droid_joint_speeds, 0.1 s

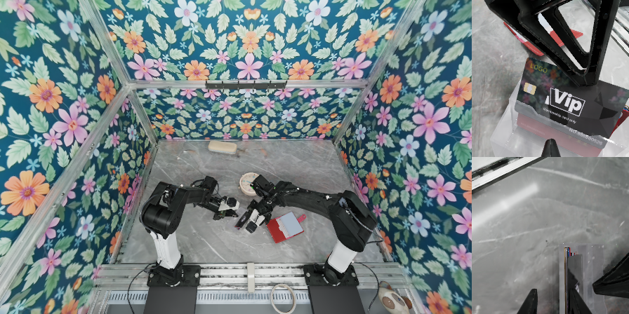R joints 45 101 65 -40 -34 -99, 186 8 84, -27 53 -81, 58 76 30, 29. L joints -20 107 48 -23 61 78, 230 68 52, -23 -84 -49, -97 25 3, 0. Camera -110 62 911, 62 0 -78, 0 -100 0

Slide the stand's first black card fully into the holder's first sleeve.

[-0.01, -0.01, 0.00, -0.01, 0.00, -0.01, 0.71, 0.00, 0.00, 0.00, 0.00, 0.00, 0.00, 1.00]
